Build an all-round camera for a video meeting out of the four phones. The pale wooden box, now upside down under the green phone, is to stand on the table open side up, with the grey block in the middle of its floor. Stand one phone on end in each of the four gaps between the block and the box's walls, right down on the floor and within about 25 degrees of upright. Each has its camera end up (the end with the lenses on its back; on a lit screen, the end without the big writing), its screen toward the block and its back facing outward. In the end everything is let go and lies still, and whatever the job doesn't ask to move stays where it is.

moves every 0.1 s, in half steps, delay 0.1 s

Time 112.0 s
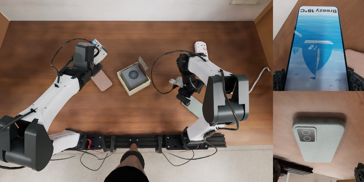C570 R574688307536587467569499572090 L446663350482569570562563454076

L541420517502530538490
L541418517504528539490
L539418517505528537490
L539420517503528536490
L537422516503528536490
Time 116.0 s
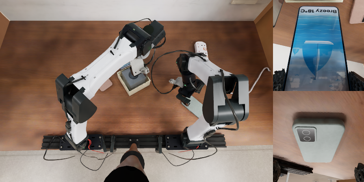C570 R574688307536587467569499572090 L491646348468580550414497450076

L497476505506498497490
L498480504505498498490
L497486501
L497492501
L497494501
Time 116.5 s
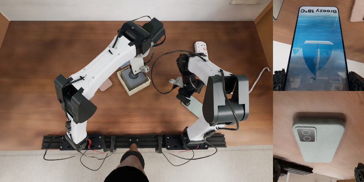C570 R574688307536587467569499572090 L491644348469580551414499449076

L497494501
L500496500
hold
hold
hold
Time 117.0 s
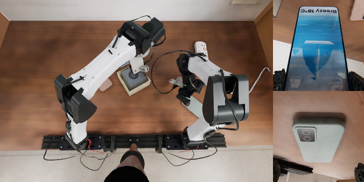C570 R574688307536587467569499572090 L490643349468579552414499449076

hold
R501518498 L498518492499500502490
R501532498 L497534485495500504490
R501532494 L493538483493500508490
R503538481491502500500 L501524489496500503490
R502538483492502498500 L506510497502500496490
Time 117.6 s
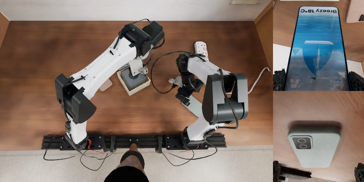C570 R574691309536588470569497572090 L489646347466580550415496448076

R502538483492502498500 L509508500505502496490
R503528481494500499500 L506510497
R502524483494500499500 L502508492
R502524483494500499500 L500506491
R503528486494500499500 L500504491
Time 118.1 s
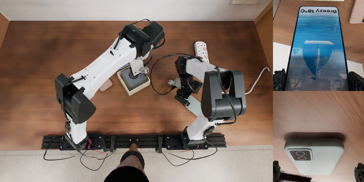C570 R574696309536588469569497572090 L490647348467579551415499448076

R502528483494500499500 L500504491
R502528483494500499500 L500506491
R503524481494500499500 L501504494
R503518481492500498500 L502504496
R503512481491500500500
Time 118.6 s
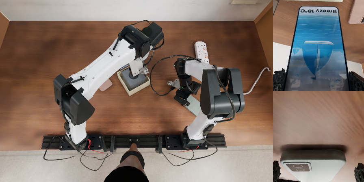C570 R574699309536588469570497572090 L490647348467579551415499448076

R502510483494500499500
R503508486
R503508486
R502508488
R502506492
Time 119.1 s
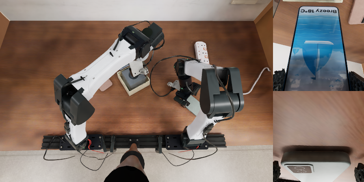C570 R574700307536587467570499572090 L490648348467579551415499448076

R502502496
hold
hold
L500504500
L500510500
L501516498
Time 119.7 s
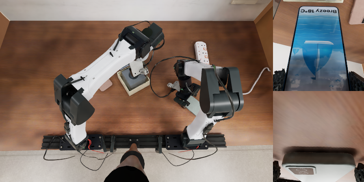C570 R574700307536587467570499572090 L490648348468579552415499448076

L501522498
L503524495
L502522492
L501520494
L499518497
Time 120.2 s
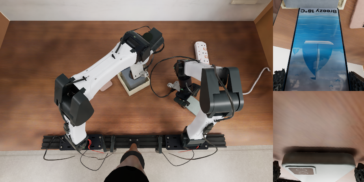C570 R574700307536587466570499572090 L491653347468579551414498449076

L498522499
L497526501
L497536501
L497542501
L496530500
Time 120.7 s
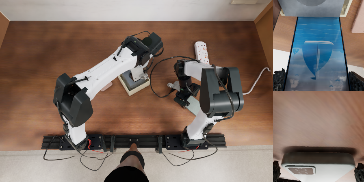C570 R574700307536587467570499572090 L491658347468579552414499449076

L494528499
L496526500
L496530500
L496526500
L496522500
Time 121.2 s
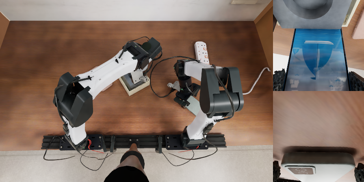C570 R574700307536587467569499572090 L491664347468579552414499449076

L497522501
L496522503
L496524503
L497520501
L496516500
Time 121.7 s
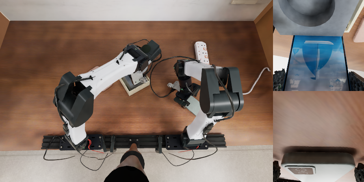C570 R574700307536587467569499572090 L491667347469579552414500449076

L497512501
L497510501
L496510503
L496510503
L497510501
L497510501
L497510501
L497510501
L497508501
L500508500
L500508500
L500506500
hold
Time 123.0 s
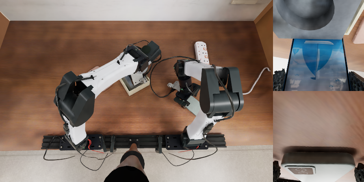C570 R574700307536587467569499572090 L491669347468579552414499449076

hold
hold
R500500500500500500460 L500500500500500500516
R500500500500500500460 L500500500500500500516
R501462510505500498460 L509456496505500496514
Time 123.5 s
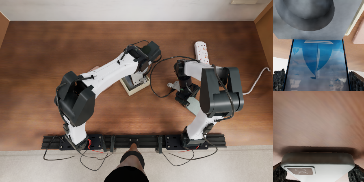C570 R574700307536587467570499572074 L490668347467579552414499448090

R503426520510500499460 L519414490507500488500
R493406530517498502460 L526394487508500486500
R483404548528498506490 L532390483511500483500
R463414544536500513490 L512412482503488481500
R446420537540502522490 L493430487498476478500
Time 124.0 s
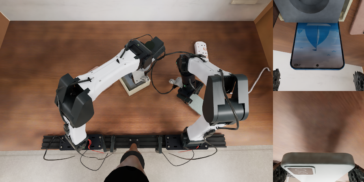C570 R573687309535589472570496571074 L492656344466578552415498448090

R453440529533502518490 L496452495499478477500
R445446513533502523490 L491470500497472471500
R437450498532502524490 L477476497494464469500
R427438492539504528490 L470476500494456465500
R423436488542504532490 L474480502495452463500
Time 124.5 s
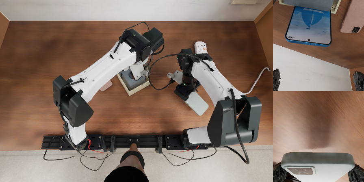C570 R564677310522597493572489569074 L487648343465582545427506432090

R443456492530504525490 L488490501496466470500
R443458487529504527490 L491496500497464471500
R437454482529504530490 L486498497495462472500
R446460487525502525490 L489496499495468475500
R441454491529502530490 L487496502496464473500
